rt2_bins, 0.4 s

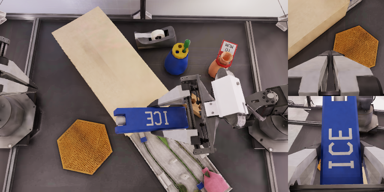R -58 -38 335, -13 97 -23, 99 13 2, 46. L 1 225 342, 0 -57 -82, -100 0 0, 0. Camera -148 -5 773, 30 0 -95, 1 -100 1

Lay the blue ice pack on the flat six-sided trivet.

0 133 212 121 123 133 111 128 128 128 128 128 128 128 255
